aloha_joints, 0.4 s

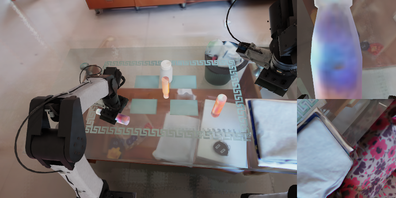R joints 2 89 103 -80 25 -55, 333 -292 295, 39 -41 -82, 65 -50 57, 80. L joints -2 106 68 -49 -6 -72, 333 239 25, 4 11 -99, 94 -34 0, 76. Camera -2 -1 700, 52 13 -84, 8 -99 -11
[-0.033, 1.847, 1.182, -0.863, -0.112, -1.248, 0.82, 0.026, 1.546, 1.801, -1.388, 0.439, -0.960, 0.87]

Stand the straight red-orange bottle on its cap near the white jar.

[-0.219, 1.813, 1.059, -0.772, -0.502, -1.464, 0.83, 0.026, 1.546, 1.801, -1.388, 0.439, -0.960, 0.88]
